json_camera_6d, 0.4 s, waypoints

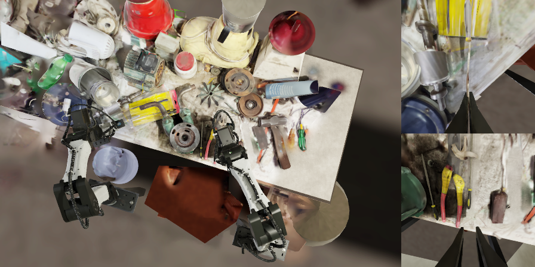R 96 76 1385, -5 1 100, 100 7 5, 21. L -377 -18 1424, 18 -18 97, 36 93 10, 2. Camera 1449, 0 -14 -99
{"right": {"position": [0.096, 0.076, 1.385], "rotation": [0.072, -0.997, 0.017, 0.996, 0.073, 0.050], "gripper": 0.021}, "left": {"position": [-0.377, -0.018, 1.424], "rotation": [0.915, -0.332, -0.227, 0.362, 0.926, 0.103], "gripper": 0.002}}

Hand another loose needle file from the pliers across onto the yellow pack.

{"right": {"position": [0.102, 0.066, 1.411], "rotation": [0.131, -0.991, -0.036, 0.991, 0.131, 0.003], "gripper": 0.021}, "left": {"position": [-0.371, -0.022, 1.428], "rotation": [0.908, -0.318, -0.273, 0.349, 0.934, 0.074], "gripper": 0.000}}
